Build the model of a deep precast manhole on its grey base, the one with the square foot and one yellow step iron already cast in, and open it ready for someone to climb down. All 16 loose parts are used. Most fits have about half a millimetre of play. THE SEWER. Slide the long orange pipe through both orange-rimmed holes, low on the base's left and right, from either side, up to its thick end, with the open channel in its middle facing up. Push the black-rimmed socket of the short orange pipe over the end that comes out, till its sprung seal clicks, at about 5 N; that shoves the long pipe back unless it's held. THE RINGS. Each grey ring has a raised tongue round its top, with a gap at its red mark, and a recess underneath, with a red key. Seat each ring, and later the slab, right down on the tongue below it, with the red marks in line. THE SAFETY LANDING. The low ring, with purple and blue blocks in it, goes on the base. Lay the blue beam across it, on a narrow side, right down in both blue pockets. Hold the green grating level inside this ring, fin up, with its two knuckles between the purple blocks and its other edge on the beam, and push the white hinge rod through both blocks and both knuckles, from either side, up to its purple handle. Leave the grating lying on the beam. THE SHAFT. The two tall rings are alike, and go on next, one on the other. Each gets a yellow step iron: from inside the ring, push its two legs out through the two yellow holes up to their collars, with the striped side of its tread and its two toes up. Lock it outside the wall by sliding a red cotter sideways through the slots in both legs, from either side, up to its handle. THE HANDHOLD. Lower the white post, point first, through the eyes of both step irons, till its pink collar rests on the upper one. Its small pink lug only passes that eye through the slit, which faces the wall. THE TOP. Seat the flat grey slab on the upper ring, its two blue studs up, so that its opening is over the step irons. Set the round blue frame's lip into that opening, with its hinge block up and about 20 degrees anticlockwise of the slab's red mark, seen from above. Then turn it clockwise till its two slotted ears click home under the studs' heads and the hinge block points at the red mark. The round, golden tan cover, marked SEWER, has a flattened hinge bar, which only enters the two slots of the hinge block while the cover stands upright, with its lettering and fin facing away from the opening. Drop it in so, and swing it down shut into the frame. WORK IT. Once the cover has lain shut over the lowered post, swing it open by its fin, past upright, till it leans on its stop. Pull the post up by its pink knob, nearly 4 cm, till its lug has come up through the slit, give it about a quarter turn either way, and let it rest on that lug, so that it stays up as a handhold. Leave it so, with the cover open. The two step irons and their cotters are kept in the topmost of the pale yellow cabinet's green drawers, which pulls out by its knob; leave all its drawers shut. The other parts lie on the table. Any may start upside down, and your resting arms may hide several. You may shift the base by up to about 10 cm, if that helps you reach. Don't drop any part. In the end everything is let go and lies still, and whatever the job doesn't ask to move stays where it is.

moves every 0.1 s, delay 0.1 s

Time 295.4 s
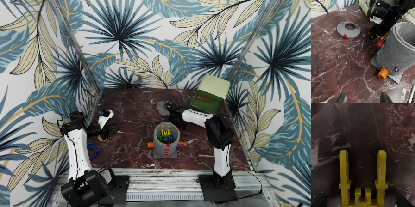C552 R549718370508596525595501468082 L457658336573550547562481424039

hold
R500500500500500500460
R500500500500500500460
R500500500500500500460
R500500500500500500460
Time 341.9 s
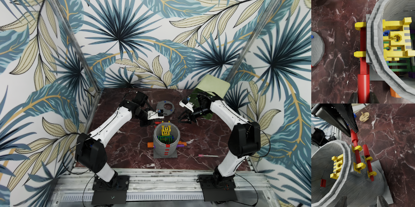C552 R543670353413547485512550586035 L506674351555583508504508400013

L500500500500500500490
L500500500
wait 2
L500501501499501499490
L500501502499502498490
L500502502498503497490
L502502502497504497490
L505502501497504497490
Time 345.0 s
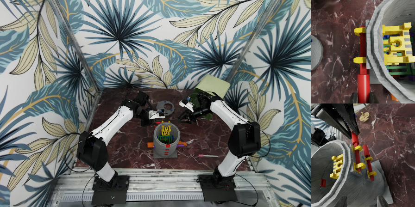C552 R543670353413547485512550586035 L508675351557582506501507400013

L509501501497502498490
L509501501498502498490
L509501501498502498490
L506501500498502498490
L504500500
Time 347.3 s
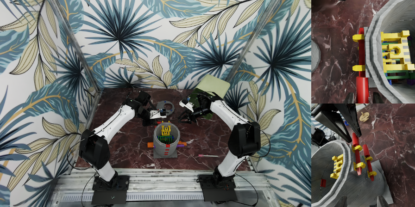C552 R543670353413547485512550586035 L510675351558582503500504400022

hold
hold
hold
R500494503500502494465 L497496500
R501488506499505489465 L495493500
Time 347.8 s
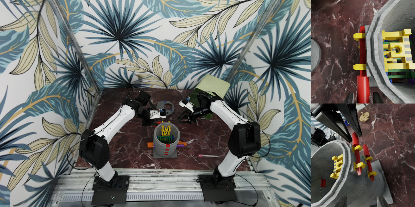C552 R543670353413548485513550586024 L510675351557582504500505400022

R504474512498512479486 L490487499
R507461515499517472500 L486481499
R514446512500527467500 L471477499499497497500
R523437508501536464500 L460473496497494495500
R534437502502545467500 L442473490495488490500
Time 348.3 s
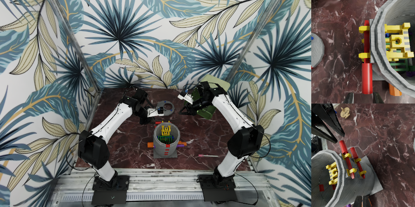C552 R544658360427569499540543581000 L504671352556583505504504400022

R540439499504550471500 L432473484493484485500
R547463499503555475500 L426478472492478479500
R549481505504558477500 L427483464491475475500
R551510510506561480500 L437484457494472471500
R550528516509562481500 L446481456499471468500
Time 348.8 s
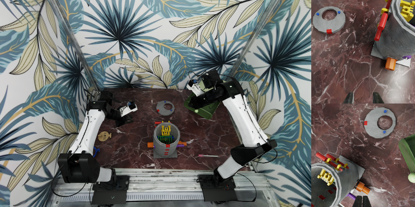C552 R556642360464587533588519544000 L470664348564573523539494408022

R549536517515560484500 L468483463502477472500
R545528522523558486500 L485484472504484476500
R543519520531554489500 L501488483504494482500
R541511517537550491500 L505492490503498487500
R533499515536540494500 L506494494502500491500
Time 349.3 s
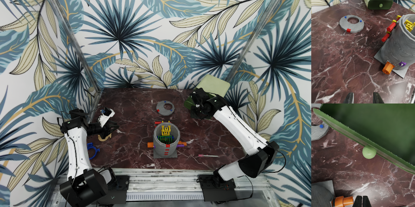C552 R572664359514589544598494482000 L455659337569556546563485424022

R525489515533531497500 L507496495501501493500
R515480516527521500500 L506497496501501494500
R510479513521513500500 L506497496501501494500
R506479510516508500500 L505498496501500494500
R505481507513505500500 L504498496500500495500
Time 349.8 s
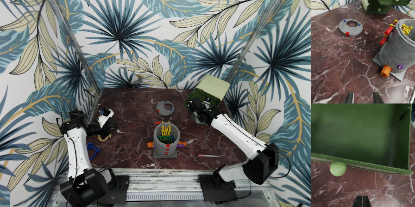C552 R579668360532576556589496454000 L456659337571552546562483424022

R504482506511504499500 L503498498
R503483504510503499500 L502498499
R503486504508502499500
R502491503505502499500
R502496502
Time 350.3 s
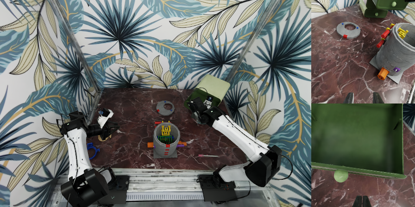C552 R579664362534571561587501451000 L457658336573549546561481423022

hold
hold
hold
hold
R499501500
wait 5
R499501500499499500540
R499500500500499500540
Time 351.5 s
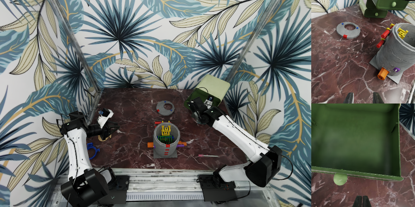C552 R580663362536570562586501450007 L457658336573549546561481423022

R499500500500499500533
R499500500500499500509
R499500500500499501505
hold
hold
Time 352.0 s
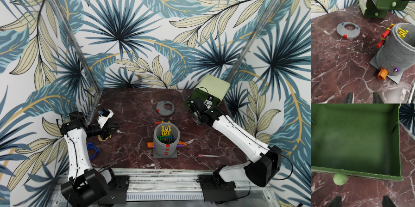C552 R580664362536570562586500450047 L457658336573549546561481423022

hold
hold
hold
R497503503504502497500
R493506506508504494500
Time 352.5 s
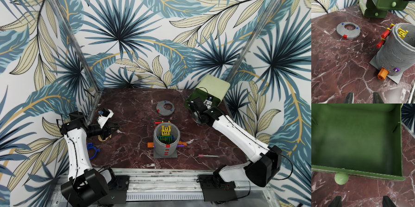C552 R579664362535570562587501451047 L457658336573549546561481423022

R491509509512506492500
R492512512514509490500
R494511513516510490500
R494508514517511490500
R495507513518511490500
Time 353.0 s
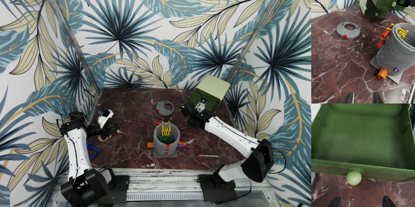C552 R574668365542560569586499449047 L457658336573549546561481424022

R495506513519511489500
R503506513514509492500
R509504513510507494500
R512500510507505497500
R512501509505504497500
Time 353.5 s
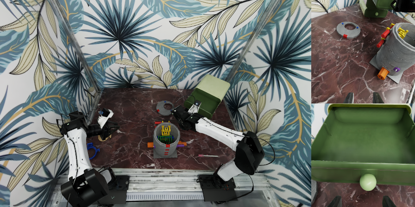C552 R570671369550546573582501443047 L457658336573550546562481424022

R513503508503503496500
R513504507502503496500
R512504506501503496500
R511504506501502497500
R511506507500502497500
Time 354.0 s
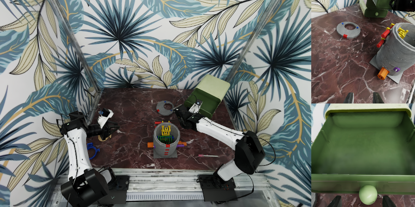C552 R573672372551543574581503442047 L457658336573550546562481424022

R509506505500502497500
R507505503499502497500
R505506501499501497500
R505506500499502497500
R505506500499502497500
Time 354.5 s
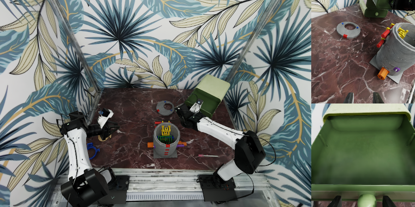C552 R574672374552542574581503441047 L457658336573550546562481424022

R505506499498502497500
R505506499499502498500
R504503499
R504501499
R503500499
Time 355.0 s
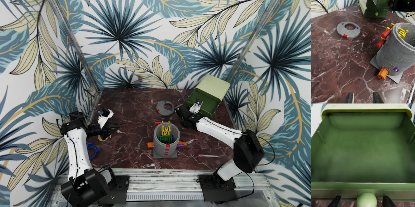C552 R575673374553543574581501441047 L457658336573550546562481424022

R502500499
R502500499
hold
hold
R501500500500500500469
